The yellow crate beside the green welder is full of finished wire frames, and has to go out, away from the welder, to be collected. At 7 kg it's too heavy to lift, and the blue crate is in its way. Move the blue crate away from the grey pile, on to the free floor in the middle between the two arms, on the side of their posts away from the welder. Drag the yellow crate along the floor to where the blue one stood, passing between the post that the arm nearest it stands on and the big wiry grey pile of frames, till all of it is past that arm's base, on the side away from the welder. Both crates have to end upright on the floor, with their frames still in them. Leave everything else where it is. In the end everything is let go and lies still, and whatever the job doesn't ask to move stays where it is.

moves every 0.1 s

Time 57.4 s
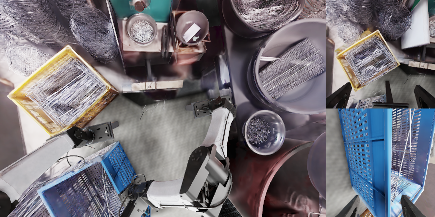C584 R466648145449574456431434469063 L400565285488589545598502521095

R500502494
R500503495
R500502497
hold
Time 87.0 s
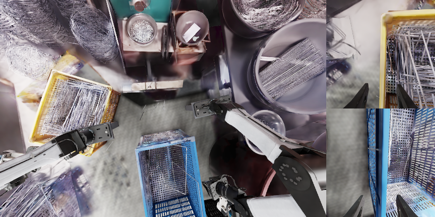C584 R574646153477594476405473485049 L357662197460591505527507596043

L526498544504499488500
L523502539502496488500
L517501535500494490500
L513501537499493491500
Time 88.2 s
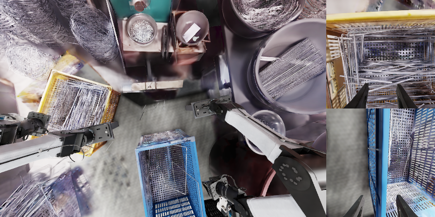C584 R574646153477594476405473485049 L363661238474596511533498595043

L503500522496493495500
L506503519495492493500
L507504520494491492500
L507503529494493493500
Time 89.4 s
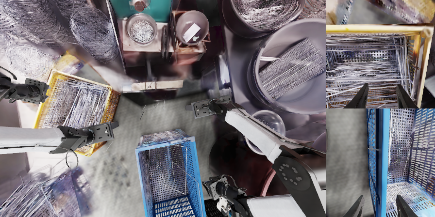C584 R574646153477594476405473485049 L364661274484598512530494595043

L505503517492495496500
L505503515492495496500
L505503516491495495500
L503504523491495495500
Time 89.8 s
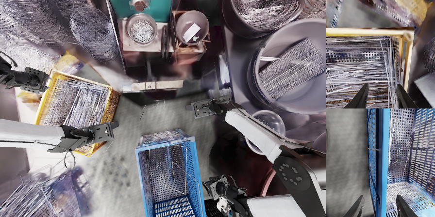C584 R574646153477594476405473485049 L364661286487599511530493595043

L504504515492496496500
L505505513491496496500
L505506512491496495500
L503507516491496495500
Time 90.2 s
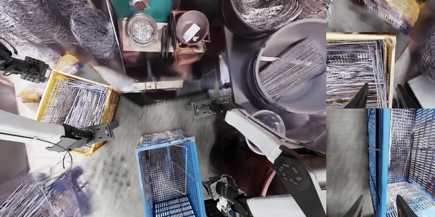C584 R574646153477594476405473485049 L364661297489599510529493595043

L504506512492497496500
L505508505492497496500
L505511499492496496500
L504513498492497496500
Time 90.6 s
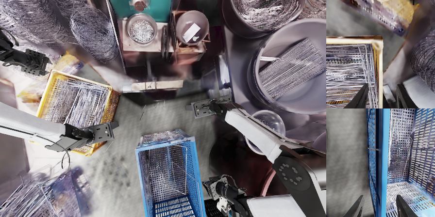C584 R574646153477594476405473485049 L364662304491599510528493596043

L503512497492497497500
L502510497493498497500
L502508496493498498500
L501508496493498498500
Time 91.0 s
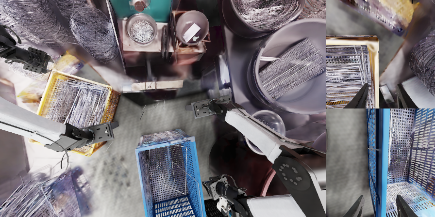C584 R574646153477594476405473485049 L364664307492599509528494596043

L502509495493498498500
L502509494493498498500
L502507491493498498500
L502505489494498498500
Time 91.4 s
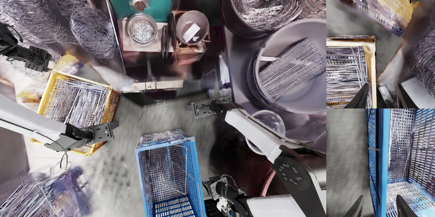C584 R574646153477594476405473485049 L364666309493599508528494596043

L502504489494498499500
L502504489494498499500
L502505488494498499500
L501504488494498499500
L501504490494499499500
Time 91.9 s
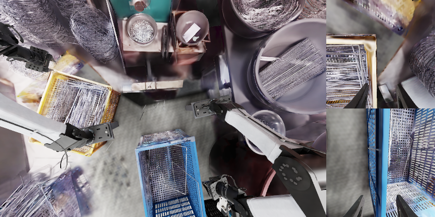C584 R574646153477594476405473485049 L365666308494600506527496596043

L500503492495499499500
L498502495497499500500
L498500496
L498500498
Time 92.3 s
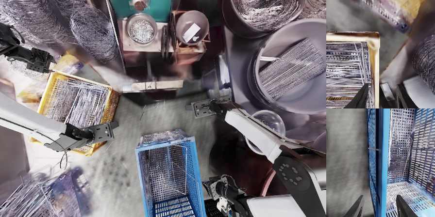C584 R574646153477594476405473485049 L366667307495600503526498596043

L498500499
hold
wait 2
L499507500
L499515499
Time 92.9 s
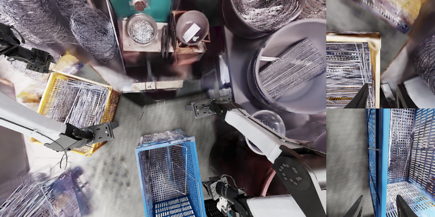C584 R574646153477594476405473485049 L366667306495600502526499596043

L499529499
L498539498
L497542498500500500500
L496537499
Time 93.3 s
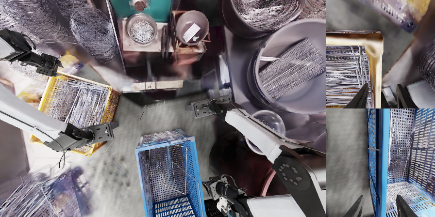C584 R574646153477594476405473485049 L367679305496600500526501596043

L494529501
L491521505503500502500
L489515507504500502500
L490512506503500502500
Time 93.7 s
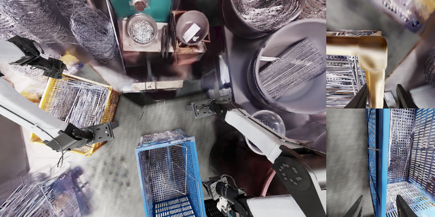C584 R574646153477594476405473485049 L366687304496600500526501597043

L492511504503500502500
L493510502
L494510502
L494510501
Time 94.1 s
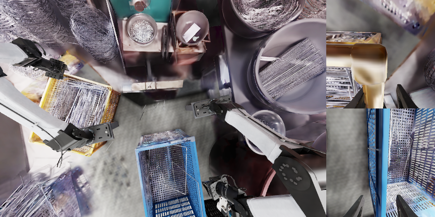C584 R574646153477594476405473485049 L366690305496600501526500597043

L495509501
L494505501501501501486
L494502500501501501486
L493501500501501501462
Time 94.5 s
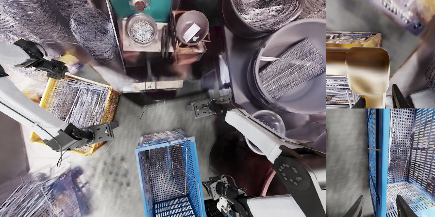C584 R574646153477594476405473485049 L365692303495600499525502597022

L494501500501501500470
L496500505503501500488
L497500506504501500487
L496500506504501500487
L497500506504501500490
L497500505503500500490
L497500505503500500490
L497500505503500500490
L497500505503501500490
L497500505503500500490
L497500505503500500490
L497500505503500500490
L497489501502500499490
L498478497500499498490
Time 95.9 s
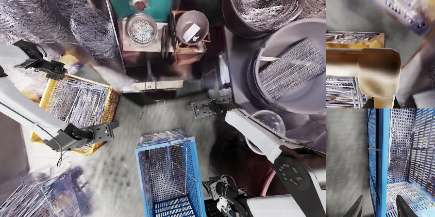C584 R574646153477594476405473485049 L365692303496600498526503597013

L494465499501499499490
L491454501501498500490
L488443502503498502490
L485432503505498503490
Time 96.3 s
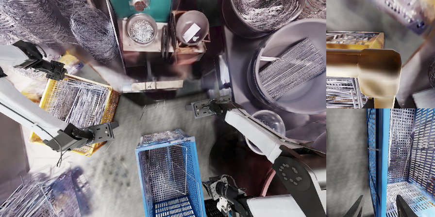C584 R574646153477594476405473485049 L365692303496600500526501597013

L485428502507498504490
L485430502505498503490
L485427502506498503490
L484431503505498503490
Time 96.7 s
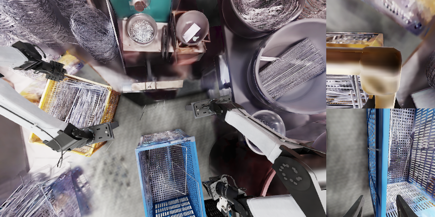C584 R574646153477594476405473485049 L365690302495600503526499597013

L485427502507498503490
L484431503506498503490
L484428503507498503490
L484432504506498503490
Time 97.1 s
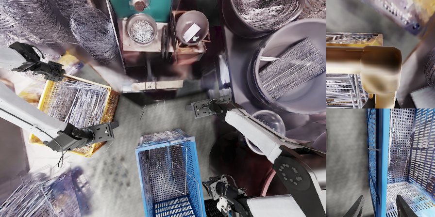C584 R574646153477594476405473485049 L365688301495600505526497597013

L484431504507498503490
L484430505507498504490
L484433505507498504490
L482434505506497503490
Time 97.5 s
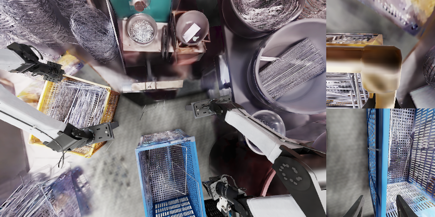C584 R574646153477594476405473485049 L365687301494600507526495596013

L480435505506497503490
L475435504506496503490
L472435502505495503490
L472437503505495504490
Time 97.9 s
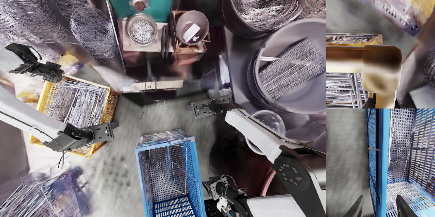C584 R574646153477594476405473485049 L364687300495600507525494597013

L470439500504494503490
L468441497503493503490
L465441496503493503490
L463441495503492503490
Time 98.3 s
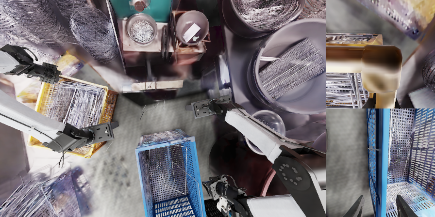C584 R574646153477594476405473485049 L360686299495600508522494597014

L463442495503492503490
L463442495502492503490
L464443495502492503490
L466444496502493503490
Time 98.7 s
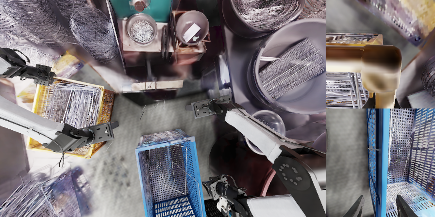C584 R574646153477594476405473485049 L354686296494599508517493598013

L466445497502493503490
L466438495502493502490
L467421488501493499486
L467419487502493498486
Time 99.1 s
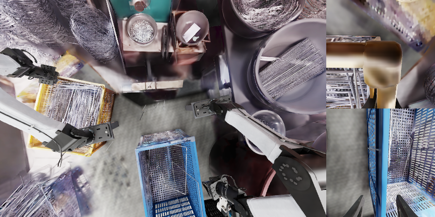C584 R574646153477594476405473485049 L353691298490599507517495598014

L469424489502494498486
L472429491503495499490
L478433496503496500490
L480428497503497500490
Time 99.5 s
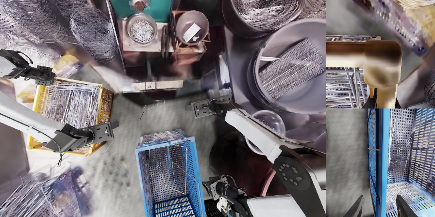C584 R574646153477594476405473485049 L350691296490599506513496599014

L484431497503498499490
L479432495504496499490
L479434495504496499490
L474433492503495499490
L474435493503495499490
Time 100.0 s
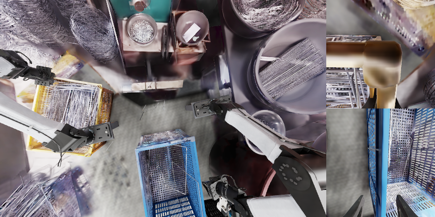C584 R574646153477594476405473485049 L349691296490599506513496599014

L470435491503494499490
L469432491504494499490
L472436492504495499490
L469437490504494499490
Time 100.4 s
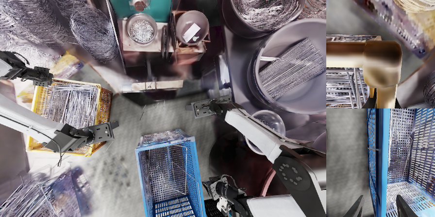C584 R574646153477594476405473485049 L346691294490599506511496599014

L468438489504494500490
L468438489503493500490
L467439488503493500490
L465439488503493500490
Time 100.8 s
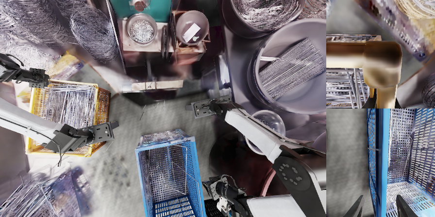C584 R574646153477594476405473485049 L343690292490599506507495600014

L464440488503493500490
L464434486503492500490
L468437488504494499490
L466435485504493499490
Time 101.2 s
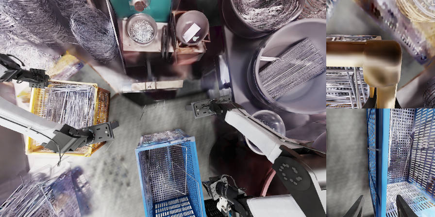C584 R574646153477594476405473485049 L342691292490599504506496600014

L465436486504493499490
L467438487504493500490
L466434485505493499490
L469437488504494499490
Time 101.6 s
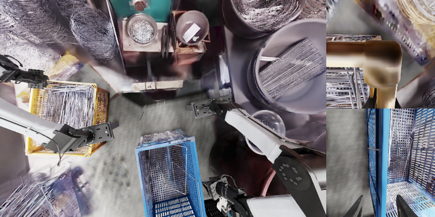C584 R574646153477594476405473485049 L340691291490599505505496600014

L466436485504493500490
L471437489503494500490
L472432488504494500490
L475435490504495500490
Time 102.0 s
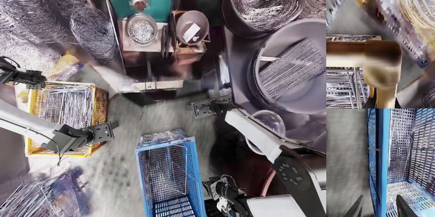C584 R574646153477594476405473485049 L338691289490599504503496600014

L472437486503494499490
L471437483502493498490
L468436481502492498490
L471437483502493499490
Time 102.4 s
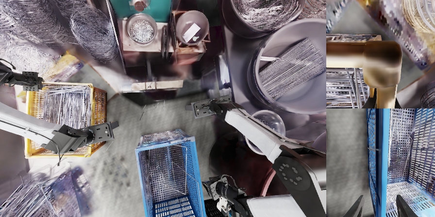C584 R574646153477594476405473485049 L335690287491599505500495600014

L471437484502493499490
L472437485502493500490
L472436484502493500490
L473436485501493500490
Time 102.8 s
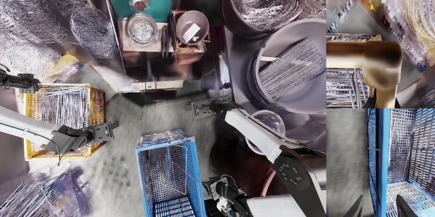C584 R574646153477594476405473485049 L331689284492600505497494600014

L474435485501493500490
L475438489500494500490
L477441494498494499490
L478449500497495499490
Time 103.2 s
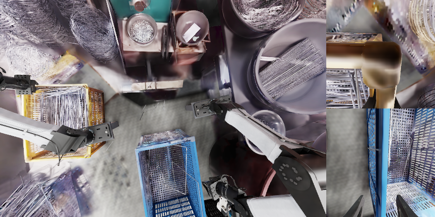C584 R574646153477594476405473485049 L329689282493600504495496600014

L478456505496496499490
L480463507496497499490
L483466508497498499490
L483466508
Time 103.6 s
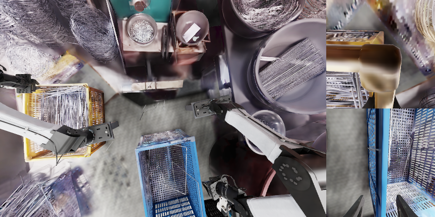C584 R574646153477594476405473485049 L328691283498600498494502600013

L485473508501498503490
L486479509502499504490
L487483509502499504490
L487487509502499504490
L488489510502499504490
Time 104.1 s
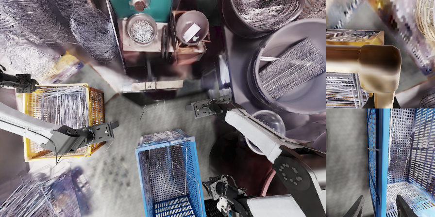C584 R574646153477594476405473485049 L328691283499600498494502600013

L489492510502499504490
L489495510503499504490
L489498509503499504490
L490500509503499504490
L491500509503499504490
L491500508502499503490
L491500508502499503490
L491499508502499503490
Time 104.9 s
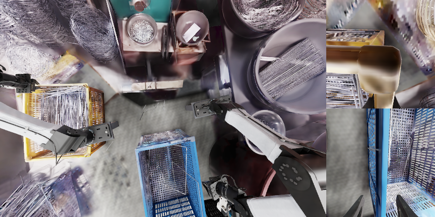C584 R574646153477594476405473485049 L328691283500600497494503600013

L491499508503499504490
L500500500500500500490
hold
hold
L499500502
L499500502
L499500502
L498500501
L498500501
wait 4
L499500501500500501531
L499500501500500501531
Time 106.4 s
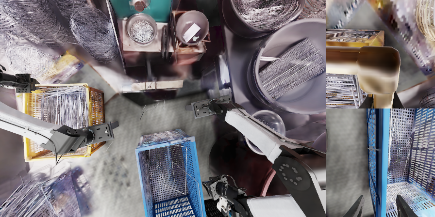C584 R574646153477594476405473485049 L328691283499600498494502600031

L500488501500500500524
L502476500
L504455499
L504434500
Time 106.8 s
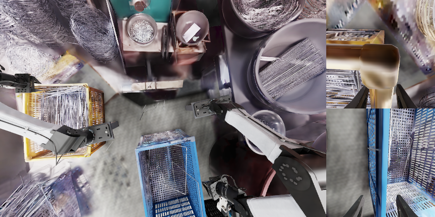C584 R574646153477594476405473485049 L328688283500600497494503600043

L503422497
L504421494
L512440478500500500500
L520460464498500499500
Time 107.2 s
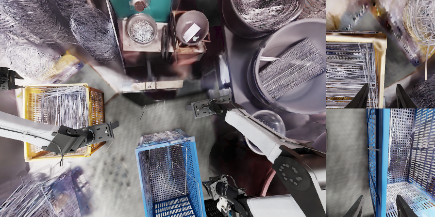C584 R574646153477594476405473485049 L328667282496600499494500600043

L519477465497500498500
L512484463
L507486463501502503500
L509485461501502504500
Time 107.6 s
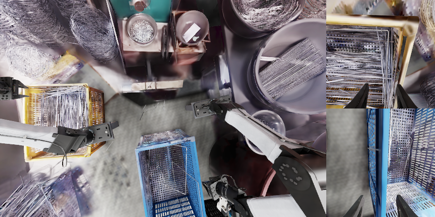C584 R574646153477594476405473485049 L335666269500600496492504600043

L506484460502502506500
L503484461502503507500
L505487461502503507500
L505488460502503507500
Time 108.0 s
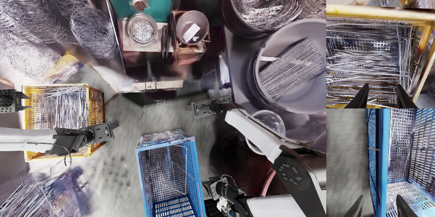C584 R574646153477594476405473485049 L339665256498600497491503600043

L505489459502503507500
L505489460501504507500
L505489460501504507500
L506490460501504506500
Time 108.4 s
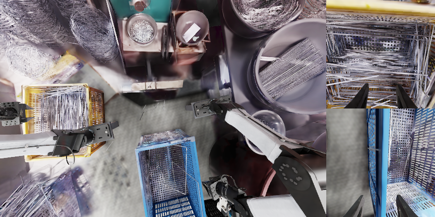C584 R574646153477594476405473485049 L343664242495600498490502599043

L507490460501504506500
L508491459501504506500
L509491459501505506500
L509491461501505506500
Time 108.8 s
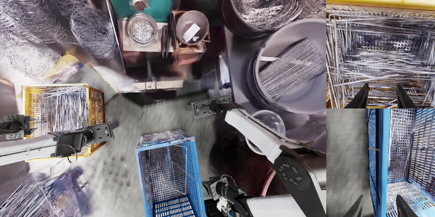C584 R574646153477594476405473485049 L347664228493600497489502599043

L508492461502505506500
L508492462502506506500
L509492462502506506500
L510493463502506506500
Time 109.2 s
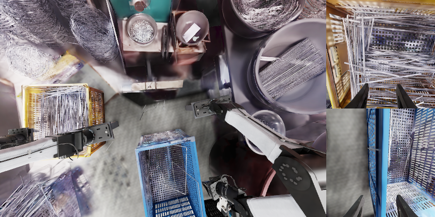C584 R574646153477594476405473485049 L351664213490599497488502599043

L510493463502506506500
L510493464502507506500
L510493464502507506500
L510493465502507506500
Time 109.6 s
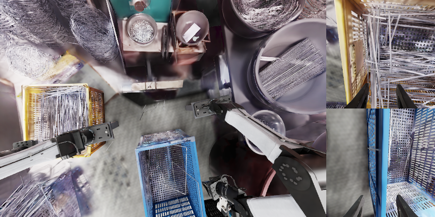C584 R574646153477594476405473485049 L355664199487599497488502599043

L510494466502507506500
L509496467502507506500
L508498471502507506500
L507500476502507505500
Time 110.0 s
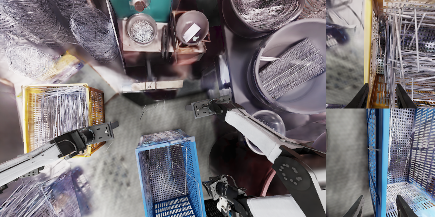C584 R574646153477594476405473485049 L359663186484599497487501599043

L504501485502507504500
L502505491502507503500
L498507494503506503500
L496508494502505504500
